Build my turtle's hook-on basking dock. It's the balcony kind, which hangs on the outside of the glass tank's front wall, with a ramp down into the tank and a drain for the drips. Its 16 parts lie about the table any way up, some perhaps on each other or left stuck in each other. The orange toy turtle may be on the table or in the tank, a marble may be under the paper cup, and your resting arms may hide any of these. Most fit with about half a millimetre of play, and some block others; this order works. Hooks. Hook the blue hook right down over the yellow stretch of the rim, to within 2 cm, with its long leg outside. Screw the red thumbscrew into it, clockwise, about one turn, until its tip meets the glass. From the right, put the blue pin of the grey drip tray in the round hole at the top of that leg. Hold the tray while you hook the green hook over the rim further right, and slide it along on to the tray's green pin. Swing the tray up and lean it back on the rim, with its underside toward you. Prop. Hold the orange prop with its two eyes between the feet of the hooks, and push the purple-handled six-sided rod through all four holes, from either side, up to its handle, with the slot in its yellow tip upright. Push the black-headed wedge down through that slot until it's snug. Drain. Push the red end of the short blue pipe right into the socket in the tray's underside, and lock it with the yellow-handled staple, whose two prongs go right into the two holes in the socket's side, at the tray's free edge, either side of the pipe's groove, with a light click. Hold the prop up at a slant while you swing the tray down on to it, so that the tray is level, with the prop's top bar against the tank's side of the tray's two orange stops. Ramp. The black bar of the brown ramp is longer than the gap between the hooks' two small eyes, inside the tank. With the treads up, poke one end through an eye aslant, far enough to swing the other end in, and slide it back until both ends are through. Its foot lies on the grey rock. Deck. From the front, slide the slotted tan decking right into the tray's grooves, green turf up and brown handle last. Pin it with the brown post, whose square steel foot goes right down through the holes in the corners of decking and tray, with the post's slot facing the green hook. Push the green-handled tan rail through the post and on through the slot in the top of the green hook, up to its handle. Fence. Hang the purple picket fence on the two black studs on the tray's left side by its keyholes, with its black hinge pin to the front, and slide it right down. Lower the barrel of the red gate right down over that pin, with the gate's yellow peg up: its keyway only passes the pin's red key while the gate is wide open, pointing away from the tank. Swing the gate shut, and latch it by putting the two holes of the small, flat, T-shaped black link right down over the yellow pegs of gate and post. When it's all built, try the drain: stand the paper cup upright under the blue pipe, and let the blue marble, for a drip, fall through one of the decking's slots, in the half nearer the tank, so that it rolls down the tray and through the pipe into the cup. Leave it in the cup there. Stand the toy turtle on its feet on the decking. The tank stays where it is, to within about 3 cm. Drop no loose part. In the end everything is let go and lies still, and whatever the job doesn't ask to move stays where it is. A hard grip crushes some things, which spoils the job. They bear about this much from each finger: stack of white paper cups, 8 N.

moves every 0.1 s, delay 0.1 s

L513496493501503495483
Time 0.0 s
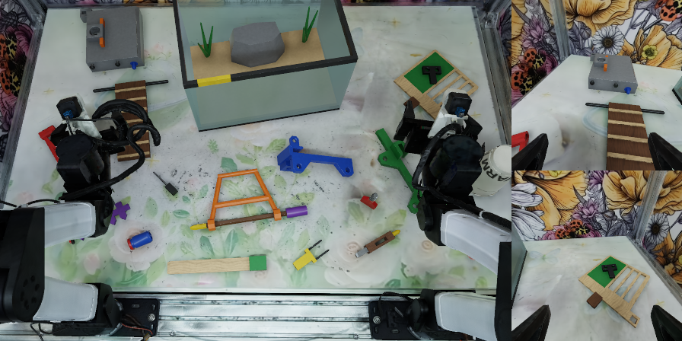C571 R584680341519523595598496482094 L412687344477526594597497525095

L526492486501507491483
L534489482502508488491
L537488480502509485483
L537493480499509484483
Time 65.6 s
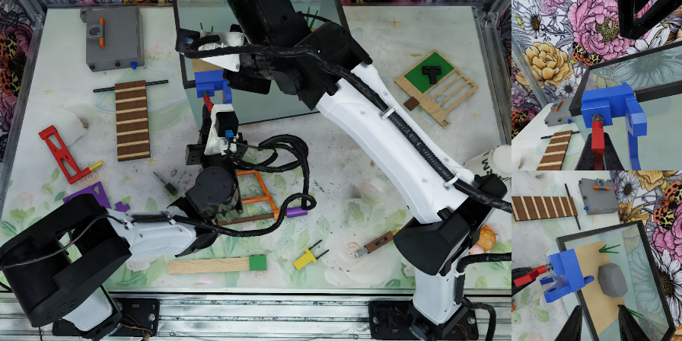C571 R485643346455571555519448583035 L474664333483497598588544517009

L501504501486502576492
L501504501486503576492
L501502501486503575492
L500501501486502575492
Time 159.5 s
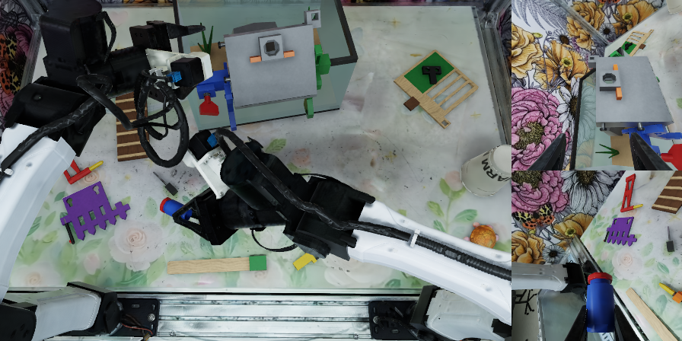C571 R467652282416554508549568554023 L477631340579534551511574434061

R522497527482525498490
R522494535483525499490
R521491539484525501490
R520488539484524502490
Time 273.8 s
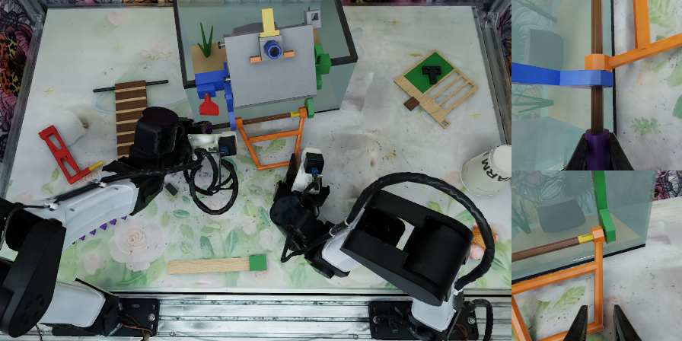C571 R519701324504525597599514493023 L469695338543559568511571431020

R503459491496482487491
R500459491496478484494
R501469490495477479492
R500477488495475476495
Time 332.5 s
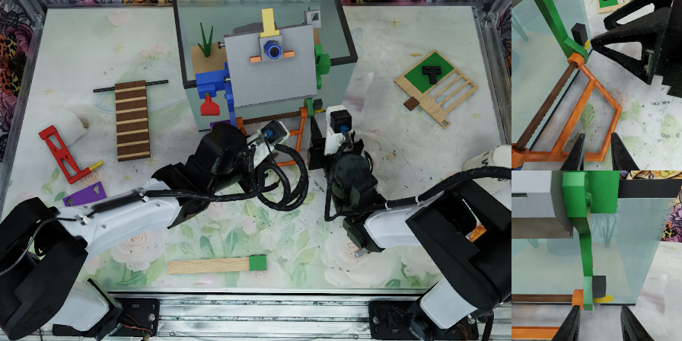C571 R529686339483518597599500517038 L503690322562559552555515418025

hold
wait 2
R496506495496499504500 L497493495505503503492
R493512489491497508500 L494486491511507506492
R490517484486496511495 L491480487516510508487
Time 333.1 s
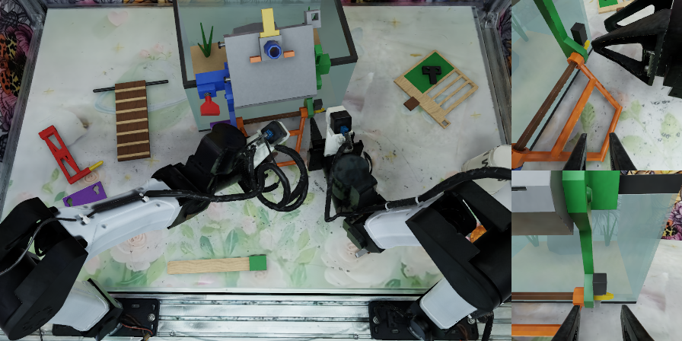C571 R528687338482520596598503517038 L502690321562559552553517417018

R489521483483495512495 L490472486520512509491
R487524482481495513494 L491471486522512509486
R487528481479496512500 L490473486522512510490
R487529480478496512500 L489477487521512511500
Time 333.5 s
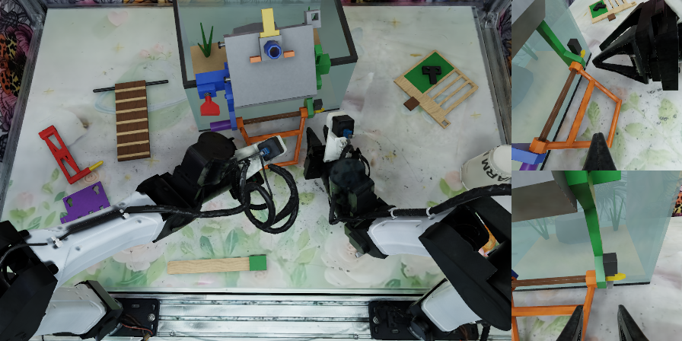C571 R525691333476531592597518519031 L499683317564553555541537417000

R487529479478497512500 L489476488522512512500
R487527480478498512500 L489482491522511512500
R486527480478499511500 L489488493522511512500
R489519486484499508500 L490499499522511512500
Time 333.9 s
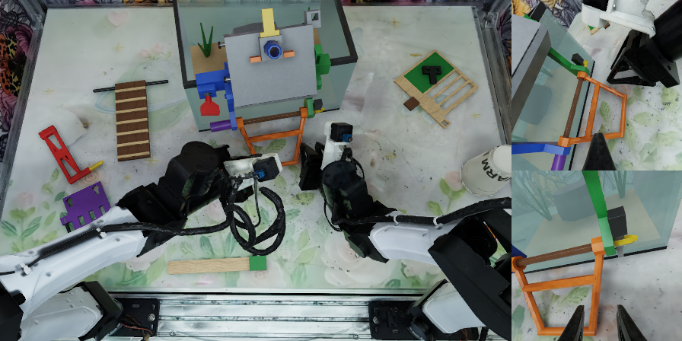C571 R523699327471546584594532514031 L495678314565549558527557422000

R492510493490499506500 L491503505523511512500
R493502499495499504500 L492507512524510510500
R493497502498499503500 L492511518525510510500
R494495503 L494516519524511510500
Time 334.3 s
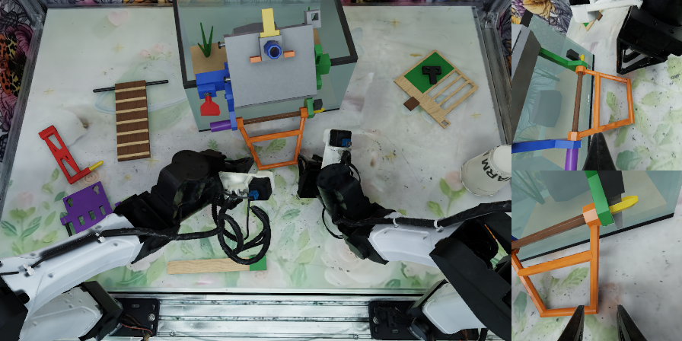C571 R522703324470552580593537510031 L491685316564547561511573432000

R493494504 L496514520525512509500
R494495503 L501500514521510504500
R497497502 L502496513521509503500
L503493512520509502500
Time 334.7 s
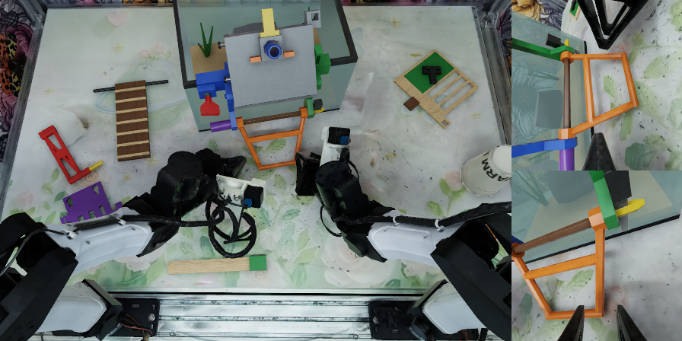C571 R520701325469551580592538511031 L489693320564544563497583445000

L500500513518508503500
L500499508514506502500
L501496507513506501500
L502493506512505501500
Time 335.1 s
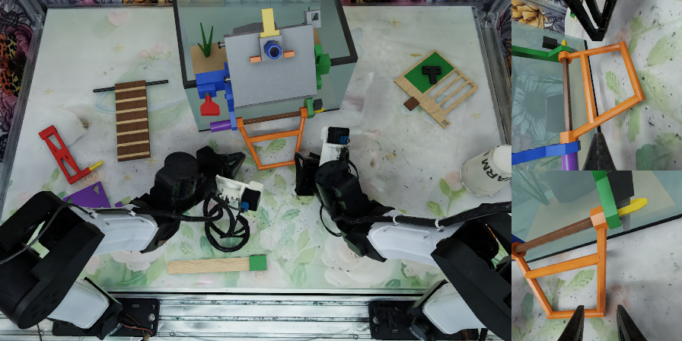C571 R520702325468552579592538512031 L488696323566539564491589456000

L500497507510504501500
L499499505509504501500
L499500505508504501500
L499501504508504501500
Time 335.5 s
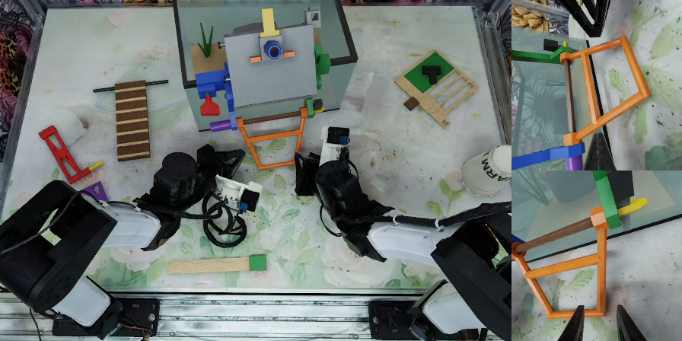C571 R520702325468552579592538512031 L487698325566536566487592463000

L500499504508504501500
L500497503506503500500
L501495501505502499500
L501494500503502499500
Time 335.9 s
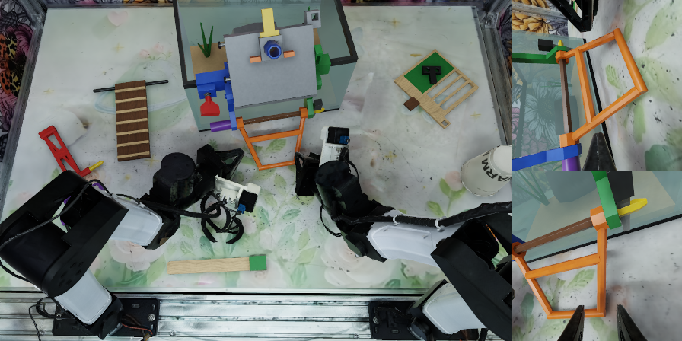C571 R520702325468552579592538512031 L487699326567534566485593468000

L501496500
L501497499
L501497499
L501497500
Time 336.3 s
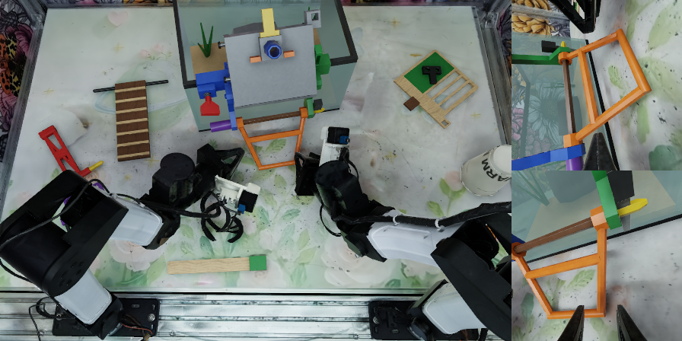C571 R520702325468552579592539512031 L487698326568533566484594469000

L500497500
L500498500
L500498500
hold
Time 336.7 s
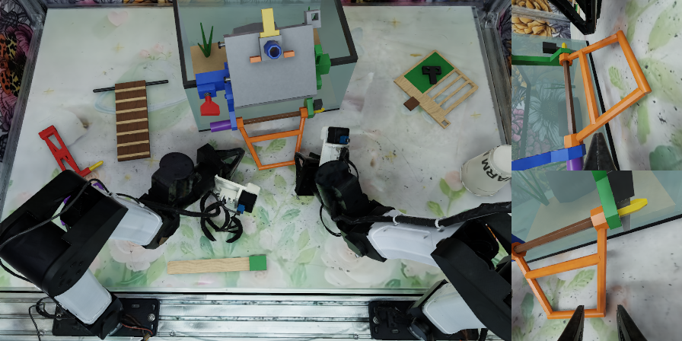C571 R520702325468552579592539512031 L487698326568533565485594469000

hold
hold
R498504507
R496507512
R494510514
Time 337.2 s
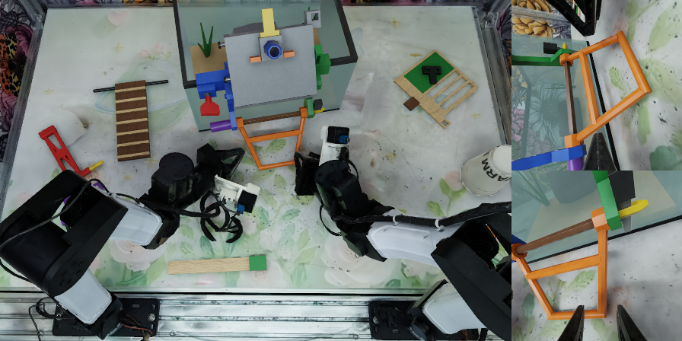C571 R519701326468551580591539512031 L487698326568533565485594469000

R495513512
R496512509
R496509509
R496508508
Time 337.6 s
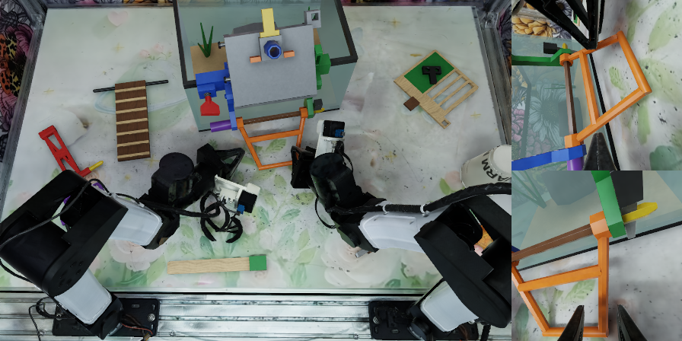C571 R519703330469551580591539511031 L487698326568533565485594469000

R496509507
R496511506
R496511506
R498509504
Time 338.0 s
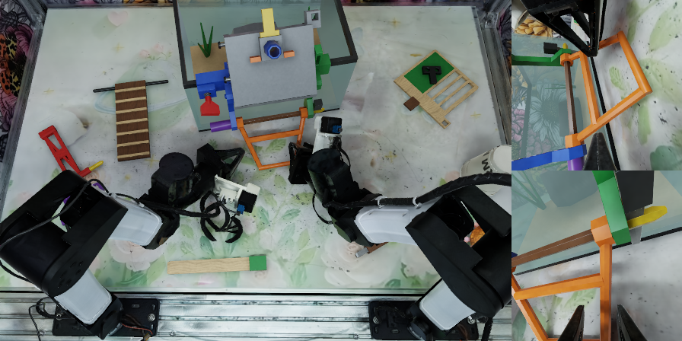C571 R517705332469551580591539511031 L487698326568532565485594469000

R499507502
R499507500
R499507500
R500508500
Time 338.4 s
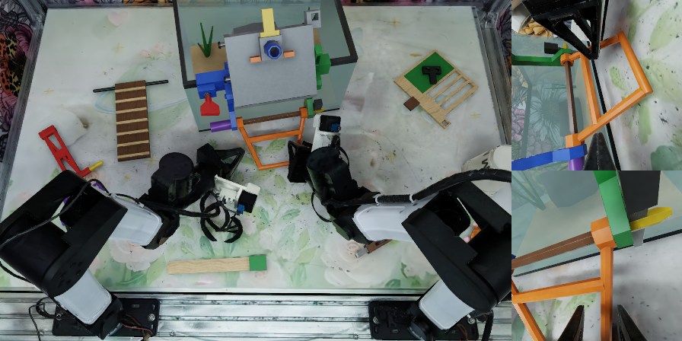C571 R517704333469551580591539511031 L487698326568532565485594469000

R500508500
R500507500
R500504499
hold
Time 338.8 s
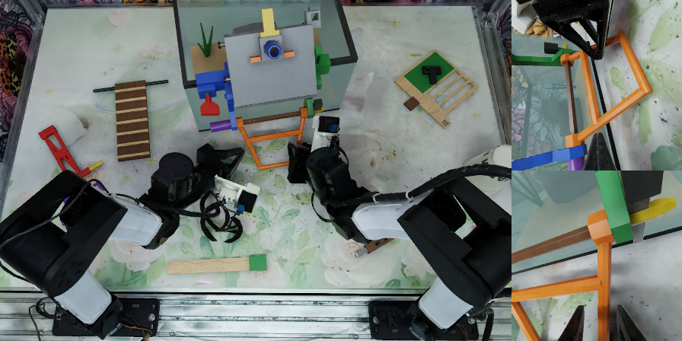C571 R517706333468552580592539512031 L487698326568532565485594469000

hold
hold
R501502499
R501502499
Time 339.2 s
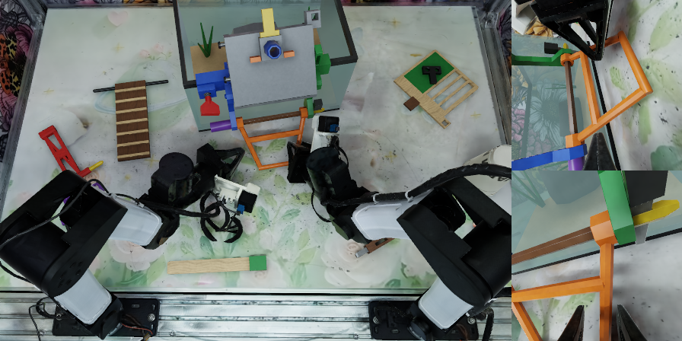C571 R517706333468551580591539512031 L487698326568532565485594469000

R501502499
R501502499
hold
R501501499499500499495
R501501499499500499495
R501501499499500499495
R501501499499500499495
R501501499499500499495
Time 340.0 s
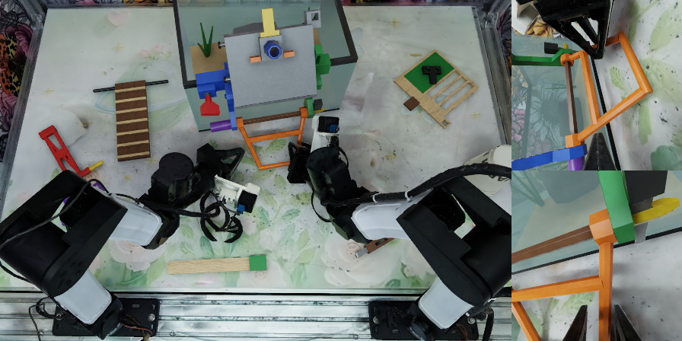C571 R517706333468552579592539512023 L487698326568532565485594469000

R500500500500500499495
R500499500500500500495
R500498501500500500495
R499498501500500500495
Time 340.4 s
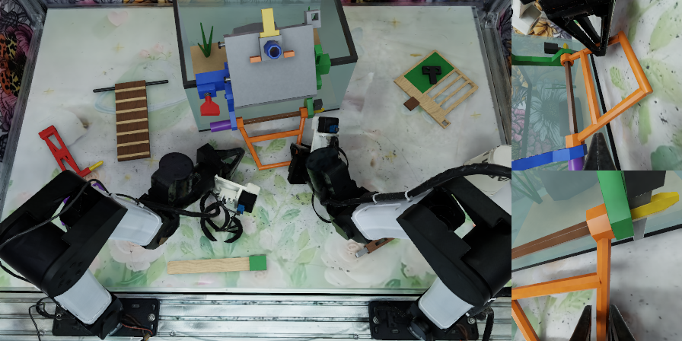C571 R517707332468553579592538512016 L487698326568532565485594469000

R499497501501500500495
R499496501501500501495
R499496502501500501495
R499496502501500501495
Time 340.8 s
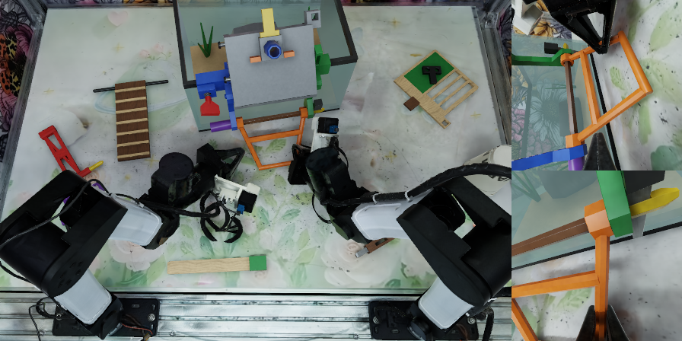C571 R517707332469553579592537512010 L487698326568532565485594469000

R499496502501500501495
R499496502501500501495
R499496502501500501509
R499496501
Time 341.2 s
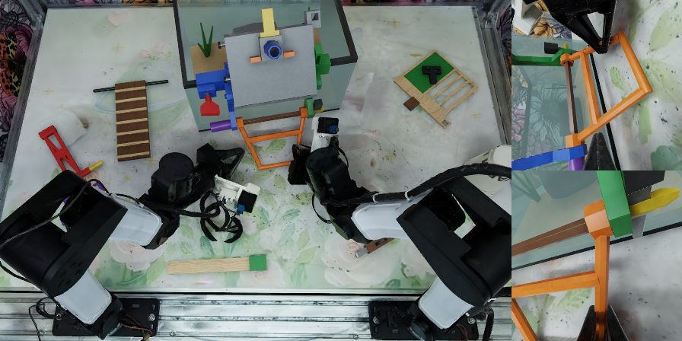C571 R517707332468553579592537512010 L487698326568532565485594469000

R499496501
R499496501
R499497501
R499497501
R499497501
R499497501
R499497501
R499497501
R499497501
R499497501
R499497501
R499494499494499502500
R500490496487497503500
R500487494481496504500
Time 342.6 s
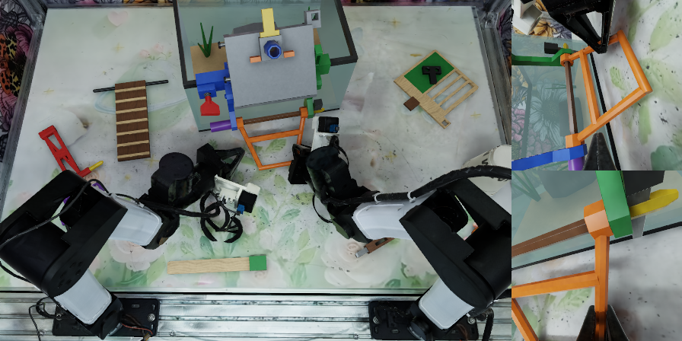C571 R518706331467557575592539511010 L487698326568532565485594469000

R499487494479496504500
R499487495478496504500
R499487495477497505500
R499486495477497505500
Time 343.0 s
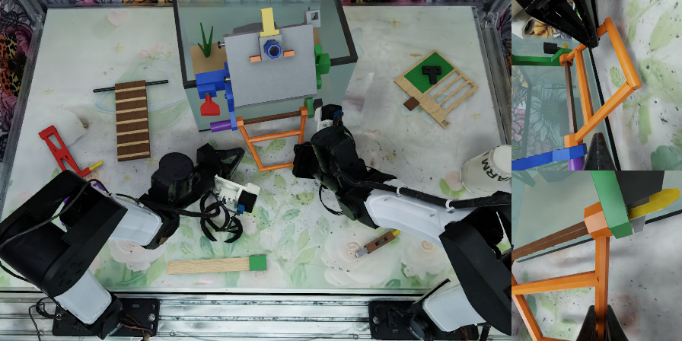C571 R518702329462571560590544505010 L487698326568532565485594469000

R499485496477498506500
R499485496477498506500
R498484496477499506500
R498489498483499504500
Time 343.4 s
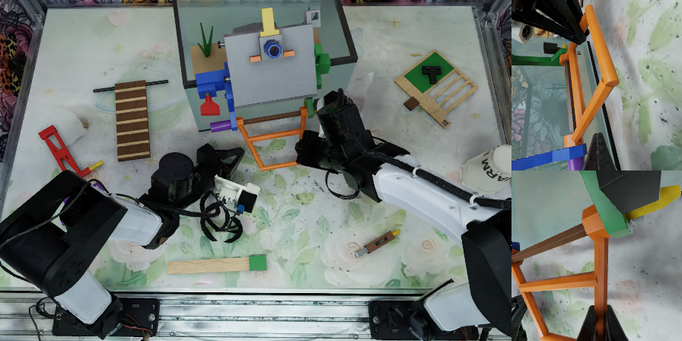C571 R518697328457580541587549495010 L487698326568532565485594469000

R497496499490499503500
R497501500495499502500
R497503501497499501500
R497503501
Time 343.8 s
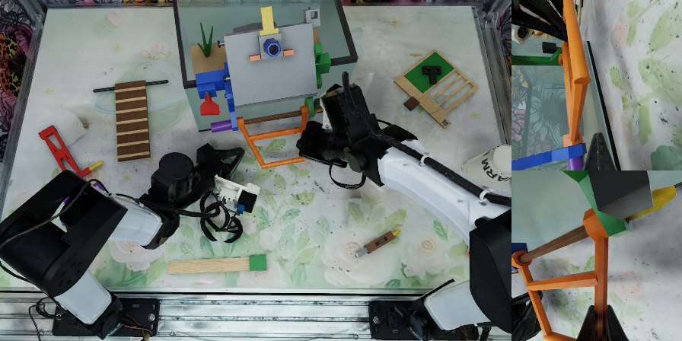C571 R518695328456582536586550491010 L487698326568532565485594469000

R497503501
R497504501
R498503501
R499503501
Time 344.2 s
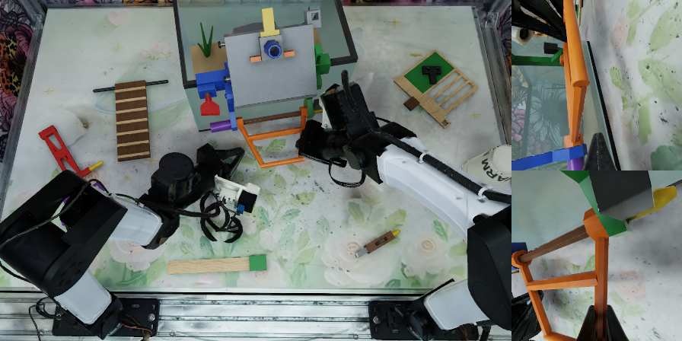C571 R518695328455583534586551490010 L487698326568532565485594469000

R499502501
R499502501
R499502501
hold
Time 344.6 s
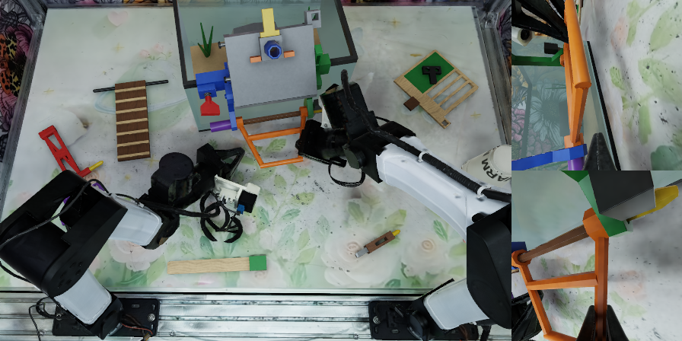C571 R518696328455583534586551490010 L487698326568532565485594469000

hold
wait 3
L505502504
L508503508
L511504510
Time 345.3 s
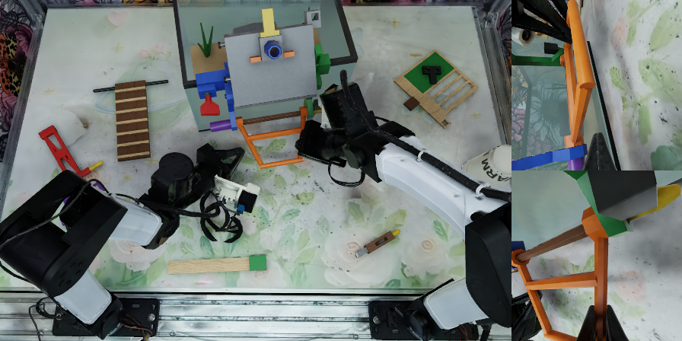C571 R518696328455583534586551490010 L488698326568532565485594470000

L510505509
L509506507
L510506506
L511506507
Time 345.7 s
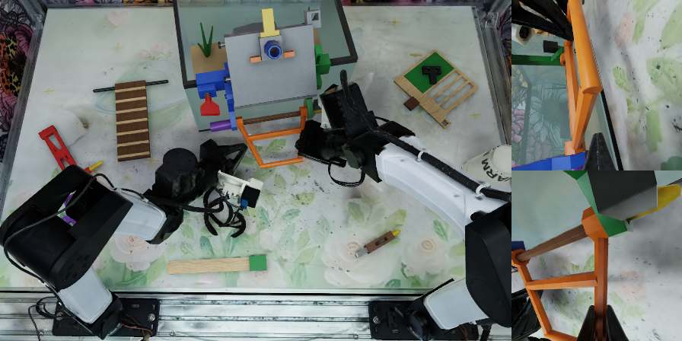C571 R518696328455583534586551490010 L489698329568532566485594470000

L512507507
L511507507499501500500
L510506505
L508505503
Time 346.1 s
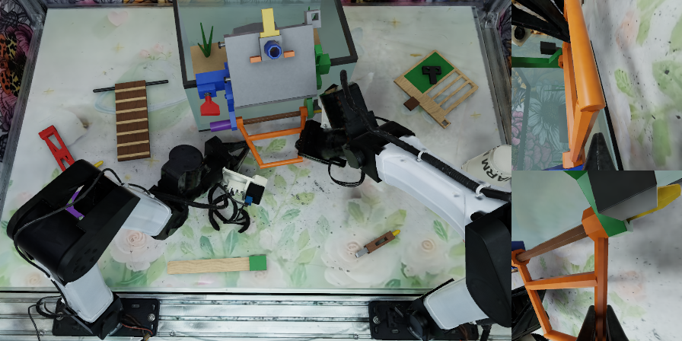C571 R518696328455583534586551490010 L491699331568532566485594470000

L506505501
L506505501
L506505501
L505504500
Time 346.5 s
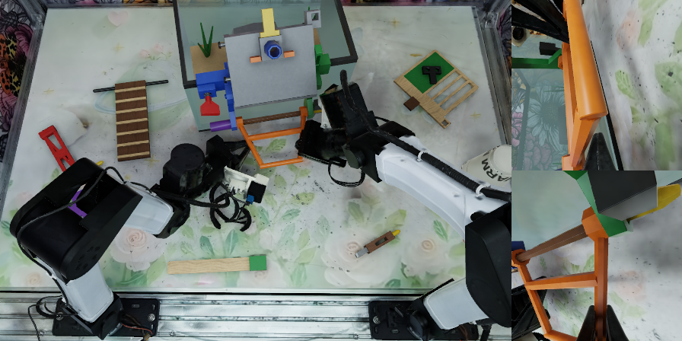C571 R518696328455583534586551490010 L492699331568532566485594470000

L502503500
hold
hold
hold
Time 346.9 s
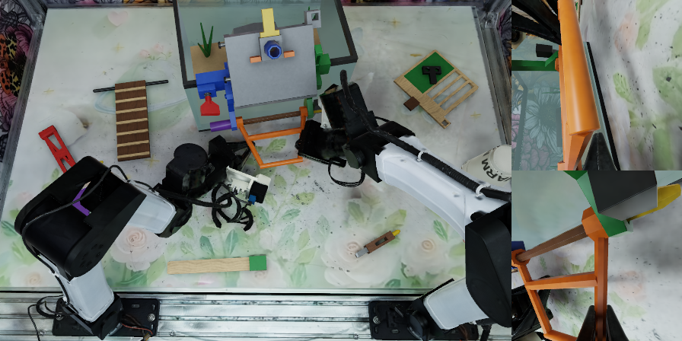C571 R518696328455583534586551490010 L493700331569532565485594469000

hold
R500500501501500500520
R500500501501500500520
R502503497498500499512
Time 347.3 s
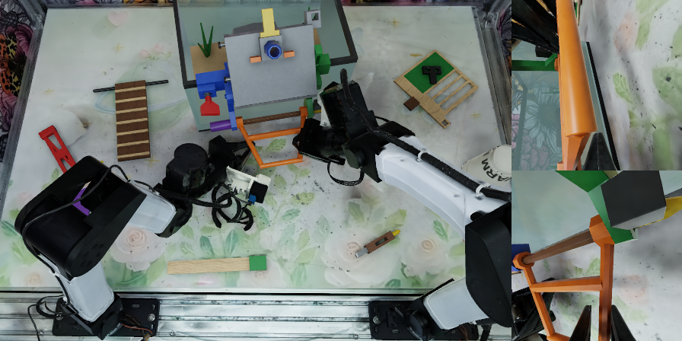C571 R516694331453580538585553493030 L493700331568533565485594469000

R505508490495500498500
R505508490494500498500
R505508490494500498500
R512496485494500498500
R519483480495500498500
